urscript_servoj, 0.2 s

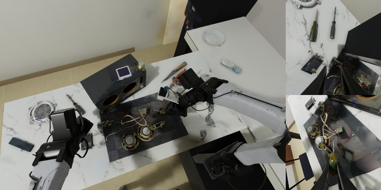R joints 12 93 60 -42 -36 -29, 298 -143 97, 7 61 -79, 73 -57 -38, 19. L joints -15 94 66 -33 -5 -45, 394 221 117, 50 -4 -86, 44 -85 29, 36. Camera 171 40 720, 37 -17 -91, -41 -91 0
servoj([0.2166, 1.6313, 1.0488, -0.7368, -0.6214, -0.5045]) # right
rq_move(204) # right
servoj([-0.2593, 1.6359, 1.1542, -0.5700, -0.0904, -0.7917]) # left
rq_move(157) # left

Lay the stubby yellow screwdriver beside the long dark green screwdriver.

servoj([0.3165, 1.6599, 1.1440, -0.6636, -0.6973, -0.2349]) # right
rq_move(255) # right
servoj([-0.2983, 1.5185, 1.0956, -0.5928, -0.0203, -0.8967]) # left
rq_move(158) # left
